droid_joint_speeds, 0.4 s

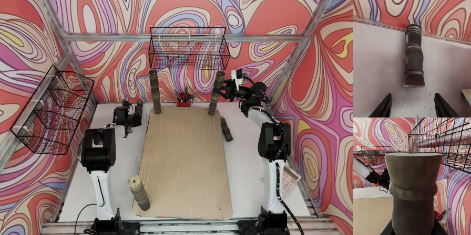R joints -1 140 113 57 -78 30, 563 -149 299, 21 97 11, 98 -21 0, 36. L joints 1 125 77 12 9 -12, 572 286 52, 79 -15 -60, 2 -96 26, 55. Camera -112 61 894, 63 -2 -78, -2 -100 1

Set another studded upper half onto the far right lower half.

[0.04, -0.36, -0.53, -0.25, 0.49, -0.47, 0.64, 0.00, 0.00, 0.00, 0.00, 0.00, 0.00, 0.38]
